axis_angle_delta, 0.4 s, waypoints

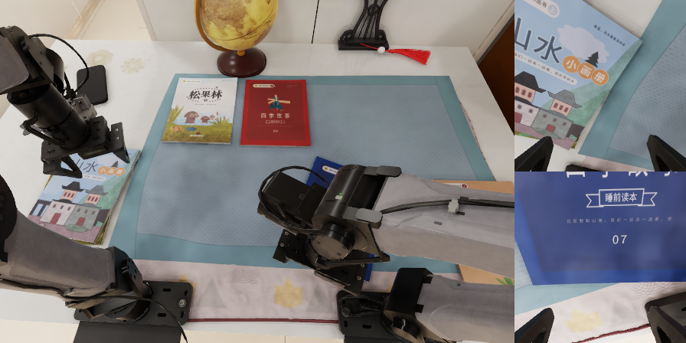R 72 -90 36, -1 -1 -100, -37 -93 1, 92. L 234 329 88, 0 -2 -100, 38 -93 2, 91. Camera -45 -5 545, 51 5 -86, 5 -100 -2

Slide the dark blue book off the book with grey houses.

right position: -0.1 0.1 -1.6; rotation: 0.57 -0.22 -0.79 0.8; gripper: 9.2
left position: -0.5 13.4 1.5; rotation: 0.03 0.00 1.00 47.1; gripper: 9.2
